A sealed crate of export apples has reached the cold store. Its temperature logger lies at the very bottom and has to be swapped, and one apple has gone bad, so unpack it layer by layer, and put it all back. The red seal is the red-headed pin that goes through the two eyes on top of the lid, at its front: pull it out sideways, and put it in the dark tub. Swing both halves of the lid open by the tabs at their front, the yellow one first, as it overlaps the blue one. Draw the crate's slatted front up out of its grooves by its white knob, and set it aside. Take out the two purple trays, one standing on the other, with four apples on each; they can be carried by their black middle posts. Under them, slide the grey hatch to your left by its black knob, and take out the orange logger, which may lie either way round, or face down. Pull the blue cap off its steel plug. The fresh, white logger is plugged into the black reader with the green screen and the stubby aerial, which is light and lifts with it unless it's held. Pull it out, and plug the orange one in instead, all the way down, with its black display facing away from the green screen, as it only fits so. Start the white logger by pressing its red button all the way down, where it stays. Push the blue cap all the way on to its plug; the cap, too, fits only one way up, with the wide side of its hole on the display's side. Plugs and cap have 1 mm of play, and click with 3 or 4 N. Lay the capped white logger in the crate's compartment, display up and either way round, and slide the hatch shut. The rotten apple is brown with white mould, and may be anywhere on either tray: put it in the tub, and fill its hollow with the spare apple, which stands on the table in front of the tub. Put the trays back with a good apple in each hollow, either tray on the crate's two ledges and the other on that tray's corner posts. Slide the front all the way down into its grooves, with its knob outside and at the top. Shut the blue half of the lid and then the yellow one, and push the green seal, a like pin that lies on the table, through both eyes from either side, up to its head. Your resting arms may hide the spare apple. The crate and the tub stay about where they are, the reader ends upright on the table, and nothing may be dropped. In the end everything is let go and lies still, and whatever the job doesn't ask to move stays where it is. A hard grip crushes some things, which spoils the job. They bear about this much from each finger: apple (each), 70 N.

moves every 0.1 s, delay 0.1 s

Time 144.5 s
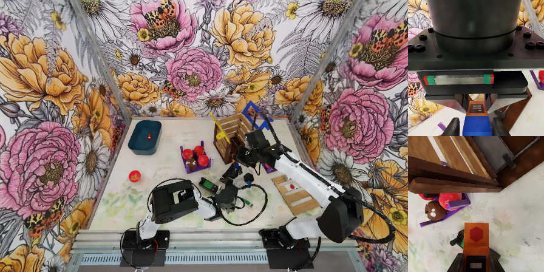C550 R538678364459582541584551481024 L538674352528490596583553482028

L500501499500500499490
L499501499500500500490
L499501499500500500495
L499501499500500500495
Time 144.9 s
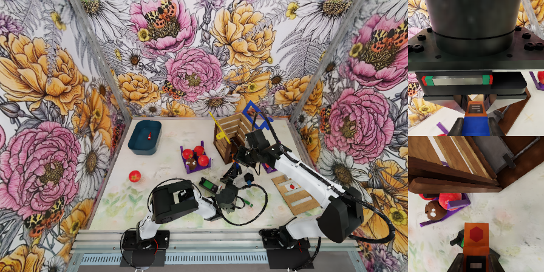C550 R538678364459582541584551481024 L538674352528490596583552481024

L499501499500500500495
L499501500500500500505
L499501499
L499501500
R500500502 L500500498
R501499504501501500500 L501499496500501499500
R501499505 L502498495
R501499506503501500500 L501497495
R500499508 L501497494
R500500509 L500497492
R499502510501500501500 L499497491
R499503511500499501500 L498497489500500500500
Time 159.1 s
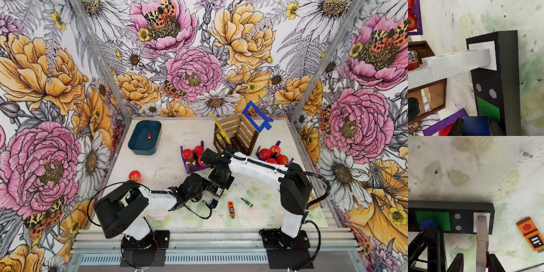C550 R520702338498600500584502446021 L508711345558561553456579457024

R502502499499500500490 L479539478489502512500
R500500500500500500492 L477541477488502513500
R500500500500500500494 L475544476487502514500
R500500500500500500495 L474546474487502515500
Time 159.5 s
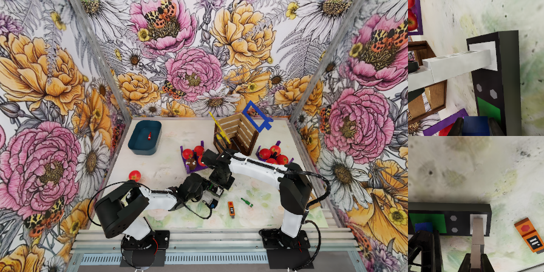C550 R520702338498600500584501446009 L508711345558561554457579457024

R500500500500500500495 L473549473486502516500
R500500500500500500495 L472549473486501516500
R500500500500500500495 L472548473486501516500
R500500500500500500505 L472548473486501516500
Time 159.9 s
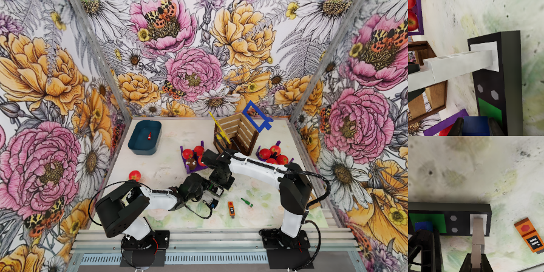C550 R520702338498600500584501446008 L509711345559561554457580457024

L472548473486501516500
L472548473486502516500
L472548473486502516500
L472548473486502516500
L472547473486501516500
L472547473486501516500
R500494500 L472548473486501516500
R500488500 L472548473486501516500
R500483500 L472547473486501516500
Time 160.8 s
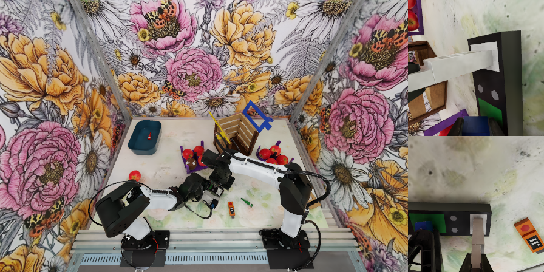C550 R520702338499600500584501446008 L509711345559560554457580457024

R500478500 L472548473486501516500
R500475500 L472548473486502516500
R501474500 L472547473486501516500
R501480499 L472548472486501516500
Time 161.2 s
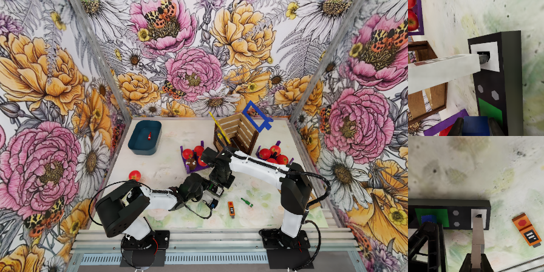C550 R520698338498600500584501445008 L509711345559560554457580457024

R502485499 L472548472486502516500
R503489498 L472548472486502516500
R502490499 L472547472486501516500
R500490500 L472547473486501516500
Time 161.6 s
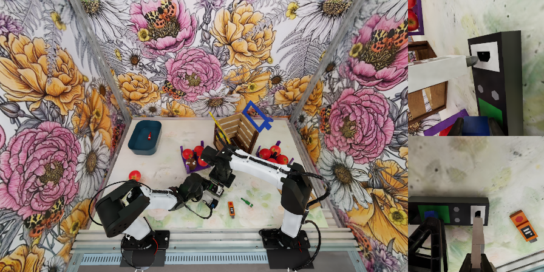C550 R520697338499600499584500445008 L509711345559560554457580457024

R500490500 L472548473486501516500
R500491501 L472548473486501516500
R500493500 L472548472486501516500
R500495500 L472548472486501516500
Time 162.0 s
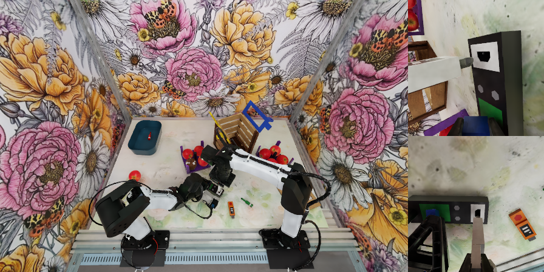C550 R520695338499600499584500445008 L509711345559560554457580458024

R500496500 L472547472486501516500
R500496500 L471547473486501516500
R500496501 L471548473486501516500
R500497500 L472548473486501516500
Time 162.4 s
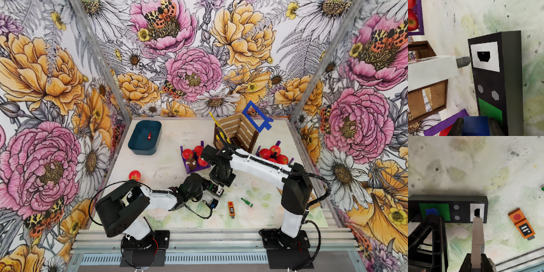C550 R520694338499600499584500445008 L509711345559560554457580458024

L472547472486502516500
L472548472486501516500
L472547472486501516500
L472547472486502516500
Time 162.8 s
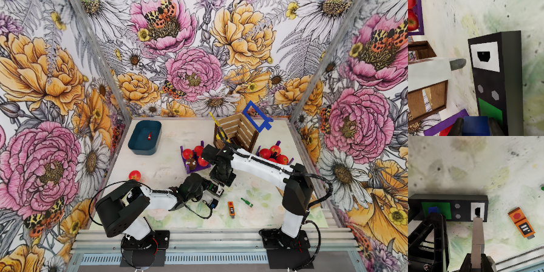C550 R520694338498600500584501446008 L509711345559560554457580458024

R503498503503496501500 L479535479490501512500
R507494506506493502500 L486523485493501507500
R509493508507491502500 L491514490496502504500
R513497511509488502500 L494501492498501502500
R513504513511485502500 L497487494499501500500
R513509513511485502500 L499476496500501499500
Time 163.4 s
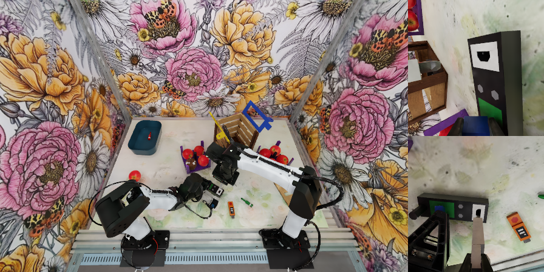C550 R523690339494600505587508451008 L508711345559561554457579457024

R512507516514482503500 L501468498495500495500
R511505519517480504500 L501468498489498493500
R510501519520479504500 L498483495489499495500
R508498519522479504500 L497497491490501498500
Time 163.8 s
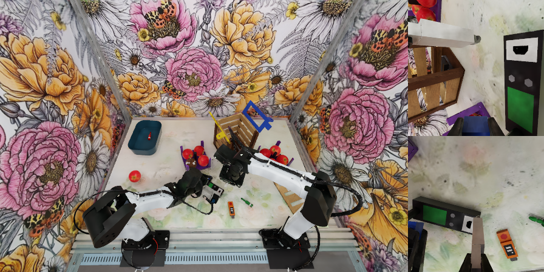C550 R530692341490598514593515466008 L509699347561558554463581455024

R504494519524479503500 L496503488485500497500
R503492518525480503500 L497496490481499493500
R501490517526481502500 L499486492478497489500
R500488516527483502500 L501480491476497486500
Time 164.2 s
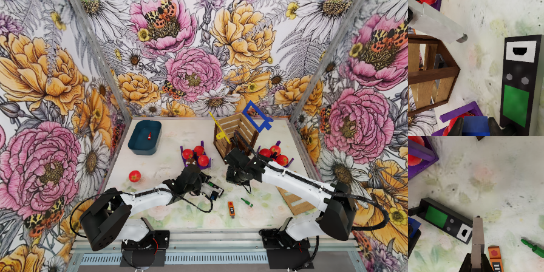C550 R533690343482593531596523487008 L508699347562562548468576443024

R499486515528483501500 L501481489474497486500
R498485515528484501500 L500484487473497486500
R498483514528484501500 L500485485472497486500
R496482513528484502500 L500484485472498486500
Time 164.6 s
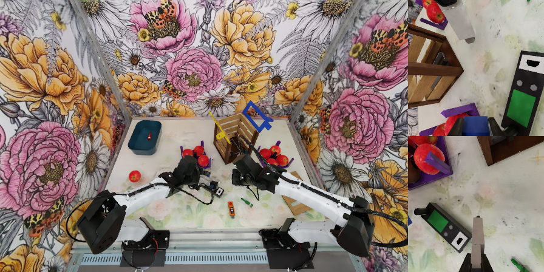C550 R537685345473582550596526510008 L507691348568563539484563424024

R496481513528483502500 L501483485472498486500
R496480513529483502500 L501481486473498485500
R495479513529484502500 L502482485472498485500
R496478513529484502500 L501482484472498485500
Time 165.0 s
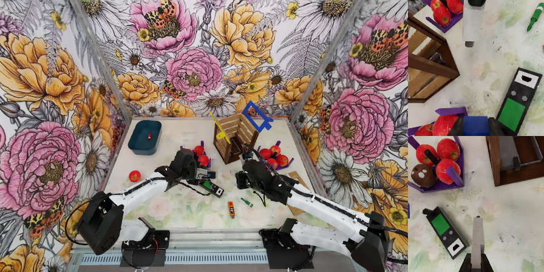C550 R538682345464571561593523528008 L507686348573561530496548412024

R496476513529484503500 L502481485472498485500
R496475512529484503500 L502482485472498485500
R493473508529483504500 L502482486472498485500
R492472506529482504500 L502482486472498485500
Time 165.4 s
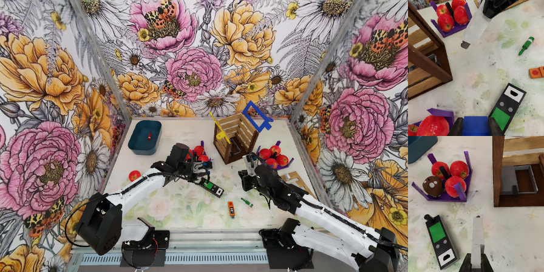C550 R542678346454552572588514546008 L506680348581555520509523403024

R491470503529481504500 L502481487471498485500
R491468500530481504500 L502480488471498485500
R490466496530480504500 L502478488471499484500
R490465492530480504500 L502477488472499484500
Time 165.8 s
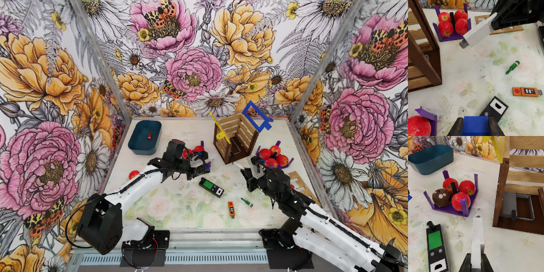C550 R543673346444537574581505559008 L506675347586549514516500401024

R490463488529479504500 L501476488472500484500
R490462485529479504500 L501475488473500484500
R489461481529478504500 L501472489474500483500
R489462478529478504500 L501470490475501482500
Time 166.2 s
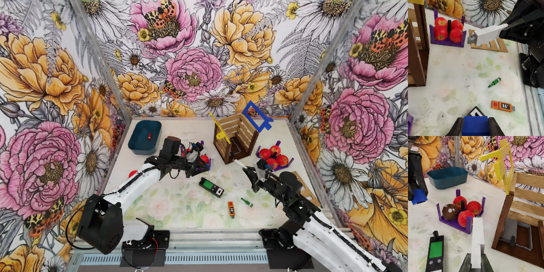C550 R543665344432518571571493570008 L505669347592539508520472406024

R489461474529478504500 L501468490476501482500
R489463472528478504500 L500467490476501482500
R490463470528478504500 L499468488476501482500
R491463470528478503500 L498469487476501482500
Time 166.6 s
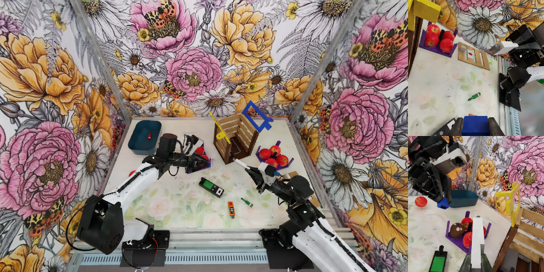C550 R543654337420499560559478578008 L505661347597525504518447417024

R484466476526481503500 L501468487476502483500
R476468481523483503500 L506464488476502484500
R479478488517488502500 L512461489477503486500
R487483493512493502500 L516463488479504489500
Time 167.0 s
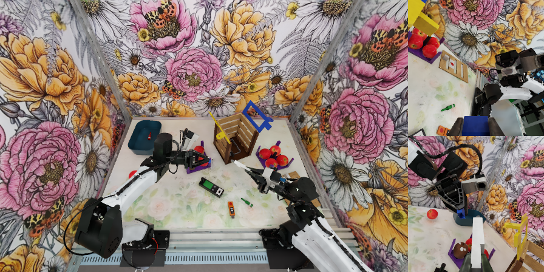C550 R539647332411487545546465581008 L505653347599511503510426434024

R496483496511497502500 L517467487482505491500
R498483496510498502500 L517474488487503493500
R498486497508498502500 L517479491492501495500
R498487497508498502500 L516486493495499496500
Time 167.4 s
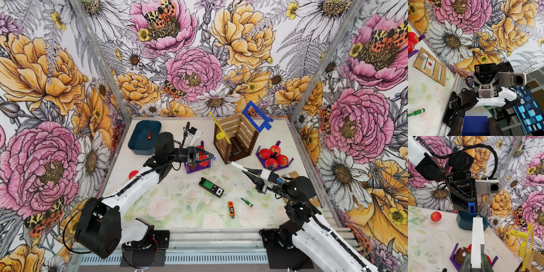C550 R537646331410485541543461581008 L511644344600502498501413450024

R499489498506499502500 L513489496497498497500
R499492499505500501500 L511490498499498497500
R500494499 L510491498500498497500
R500497500 L510491497500499497500
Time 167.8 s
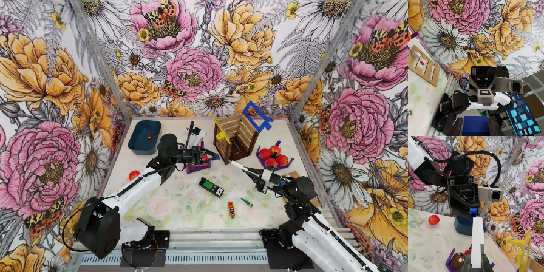C550 R537643330410482539543457579008 L514643343600501499500411455024

L510491497
R499502501 L509492497501499498500
R499503501 L506493498
R500502501 L504494499
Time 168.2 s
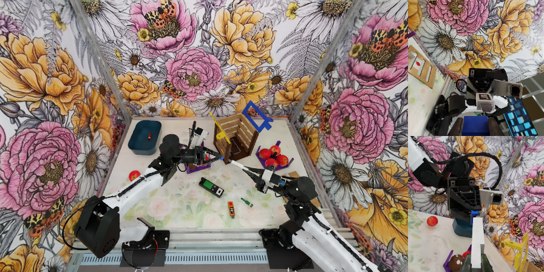C550 R537642330410481539543456579008 L516641342600500500500410457024

R501502501 L502495499503499499500
R501502501 L502495498503500499500
R501502501 L502496498503500499500
R501502501 L502496497503500499500
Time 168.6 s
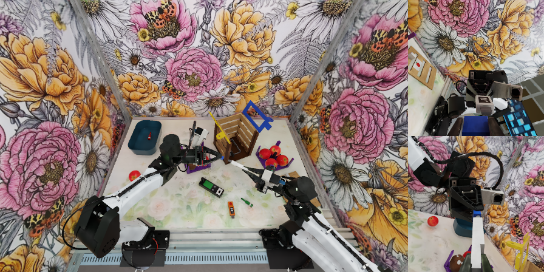C550 R536642330410481539543456579008 L517641342600500501500410457024

L502496497503500499500
L501496498503500499500
L500497499
L500497499
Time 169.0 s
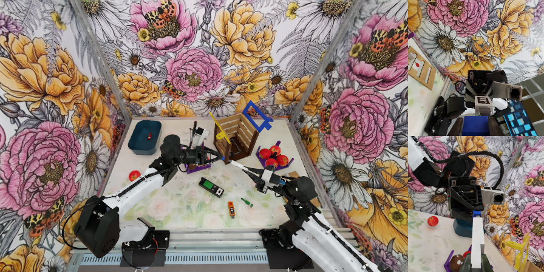C550 R536642330410481539543456579008 L517641342600499501500410457024

L500498499
L500498499
hold
hold
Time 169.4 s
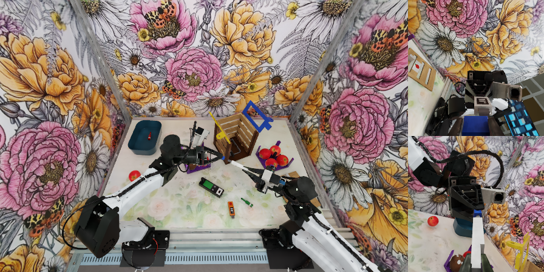C550 R536642330410481539543456579008 L517640342600499501499411455024

L501498498500501500500
L502498497
L503498496500502500500
L504499496500502500500
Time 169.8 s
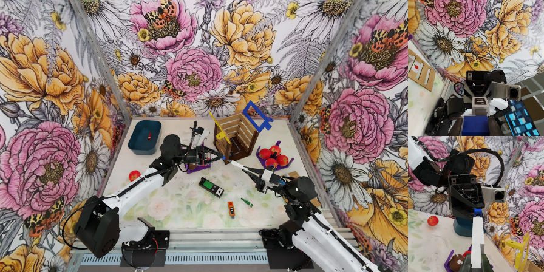C550 R536642330410481539543456579008 L518640341600499500499411454024

L504499496
L505499496500502500500
L505500497499502500500
L505500497499502500500
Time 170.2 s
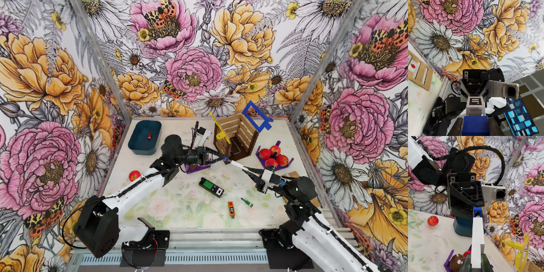C550 R536642330410481539543456579008 L519639340600498498497412454024

L503501499
L502503501
L501504502
L501504502
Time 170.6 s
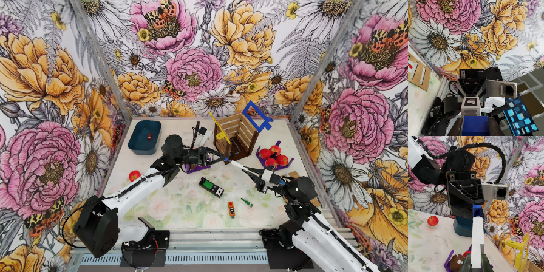C550 R536643330410481539543456579008 L520638339600497497496412453024

L501504502
L501504502
L501504502
L501503501
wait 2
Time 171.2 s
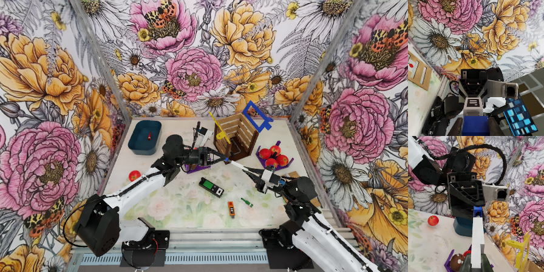C550 R536643330410482539543456579008 L520639339600498497497411454024

hold
L501501500
L503503500499501501500
L503503500
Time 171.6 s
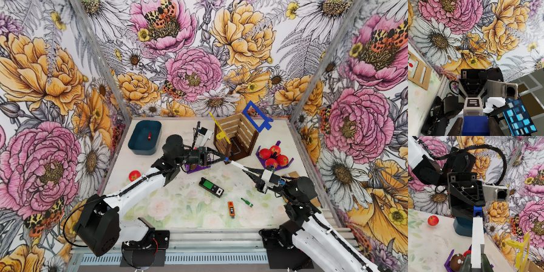C550 R536643330410482539543456579008 L520639340600498497497411454024

L502502500
hold
hold
hold
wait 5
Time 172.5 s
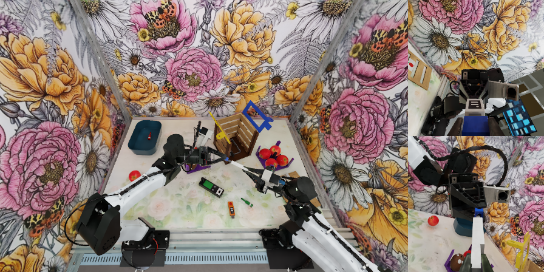C550 R536643330410482539543456579008 L521639340600498496497411455024

L500501499
hold
hold
hold
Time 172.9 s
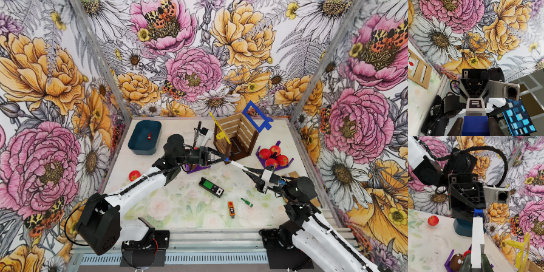C550 R536643330410482539543456579008 L521639340600499496497411455024

hold
L501500498
L504501497500502500500
L503501498
L502501499
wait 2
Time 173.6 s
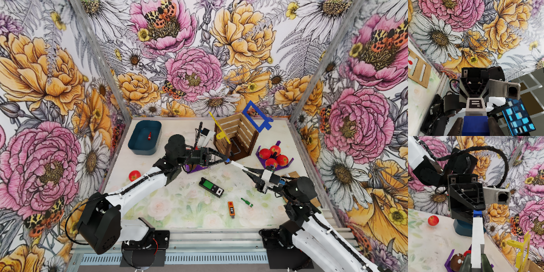C550 R536643330410482539543457579008 L522640339600499495497410456024

hold
L503500499
L505500498501501500500
R499499500500499500500 L507500497
R498499500 L507500496502501501500
L506502495501502501500
L505502493500503501500
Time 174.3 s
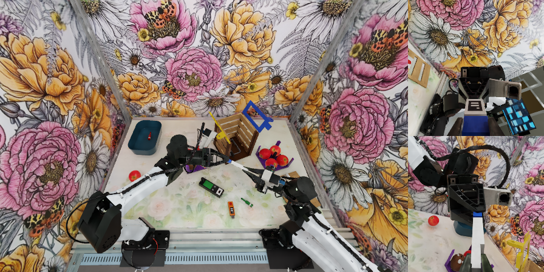C550 R536643330410482539543457579008 L523640338600500494497411455024

L503502493500503501500
L504503491499504501500
L505504488499506501500
L506505488498506501500
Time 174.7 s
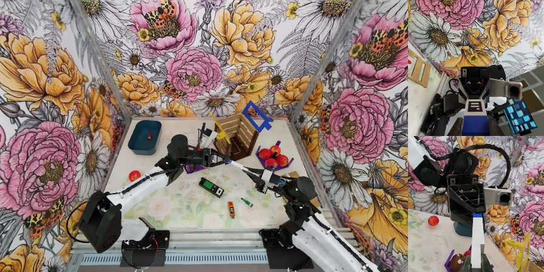C550 R536643330410481539543456579008 L524640338600500493497411454024

L506504488498506501500
L506504488498506501500
L506505488498506501500
L505505488498506501500
L505505488498506501500
L505505488498506501500
L506505488498506501500
L505505487498506501500
R500500500 L503502494499502501500
R501500500 L501500501500499500500
R501500500500500500540
R501500499500500500540
R503507495494497496524 L506507496508502498500
R506515491488495491500 L510513493515503497500
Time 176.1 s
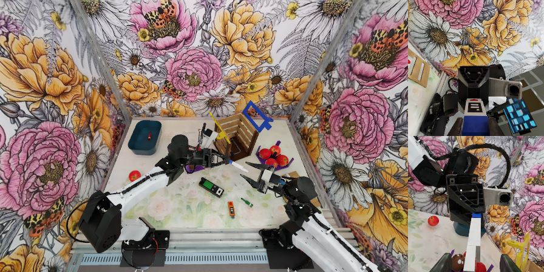C550 R537643330410482539543457579047 L524640337600500493496411454024

R509521488483493488500 L513519488521505495500
R508523484480492486500 L513524486524506495500
R507528482478491484500 L512524486526506494500
R507531479476492483500 L512521486528506493500
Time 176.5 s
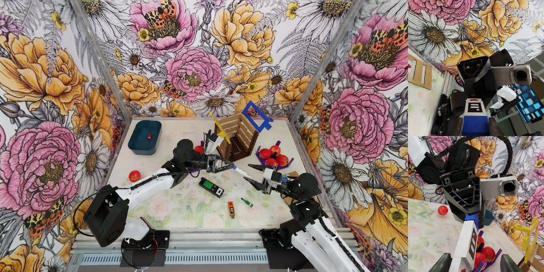C550 R540647329408496539538465586048 L529646334599499487491420440024

R508532478475493484500 L511520484529506492500
R508533477475494484500 L511520483529507492500
R509535478474495485500 L511521483529507492500
R510535478474496485500 L511522483529507492500
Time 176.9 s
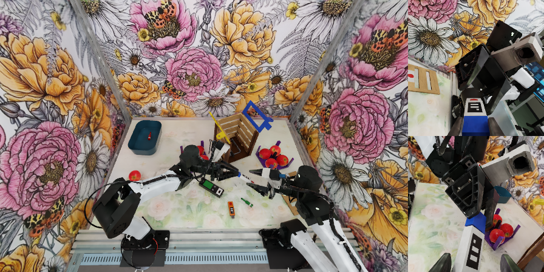C550 R543655325408521534531482593048 L535652330598498478481441421024

R507526481481497490500 L506516488521505494500
R506521480483497492500 L505516488519504494500
R506516481485498493500 L504514489518504495500
R507513484486499493500 L505517488517504495500
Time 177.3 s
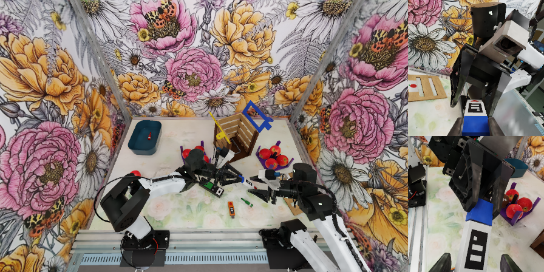C550 R545662322411535529529496596048 L537656327596497473475458413024

R505509488490499495500 L503515491512503497500
R505509489491499495500 L502513493510502498500
R504506489492500496500 L501512493509502498500
R504505490493500496500 L502513493509503498500
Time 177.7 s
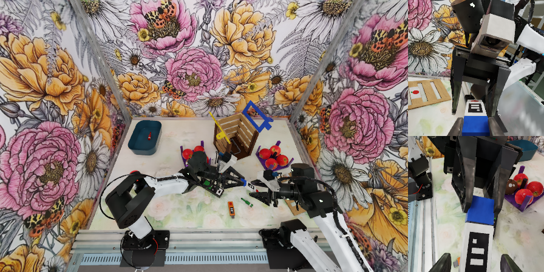C550 R546666320414544525530506595048 L540658324595498470470472409024

R504504490493500497500 L502515493508503499500
R504504490493500497500 L502514493508502499500
R504504491493500497500 L502512493509502498500
R503502492495500498500 L501510494506502499500
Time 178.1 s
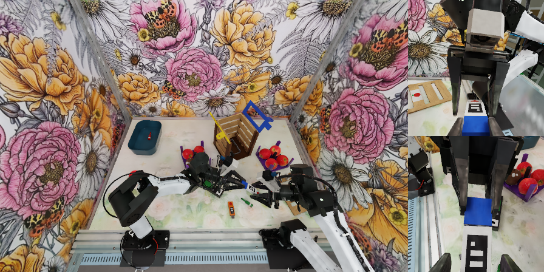C550 R547668319415548523532511594048 L541661323594499467468479408024

R502500494497499499500 L499509497503501500500
R501497495 L498507498
R500496495 L498505498
R500496495 L498505498
